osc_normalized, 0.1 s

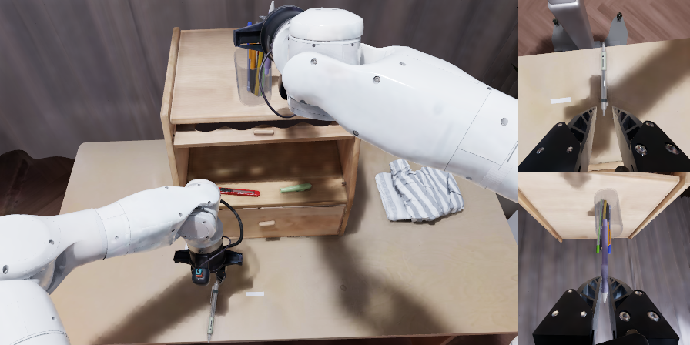R 585 -14 590, 90 17 -41, -15 99 8, 8. L 375 129 58, -17 1 -99, 6 100 0, 22. Camera 9 -3 983, 58 2 -81, 0 -100 -3

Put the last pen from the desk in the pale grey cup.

[0.043, 0.019, 0.015, -0.015, -0.026, 0.031, 1.00, -0.009, 0.001, -0.011, 0.000, 0.004, -0.001, 0.48]
